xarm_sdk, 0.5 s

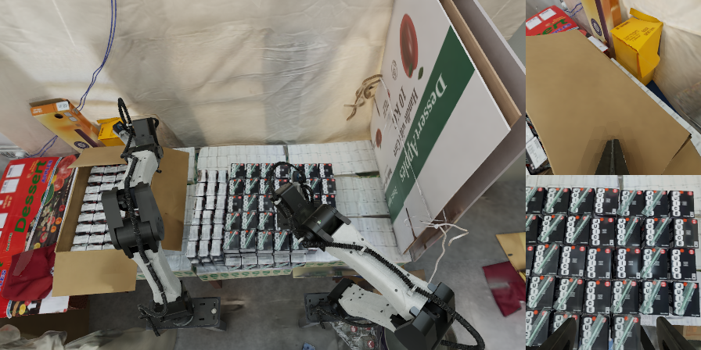R 240 -102 192, 57 0 -82, 0 -100 0, 67. L 490 416 127, 44 61 -66, 77 -63 -7, 0. Camera -81 3 967, 49 -2 -87, -4 -100 0
right.set_servo_cartesian([239.5, -102.3, 191.7, 179.7, -34.4, 0.4])
right.set_gripper_position(609)
left.set_servo_cartesian([490.3, 416.1, 127.0, -174.1, -48.6, 46.6])
left.set_gripper_position(0)

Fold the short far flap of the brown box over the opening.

right.set_servo_cartesian([239.3, -102.1, 191.8, 179.7, -34.4, 0.4])
right.set_gripper_position(614)
left.set_servo_cartesian([465.0, 422.7, 68.3, -179.1, -43.4, 44.0])
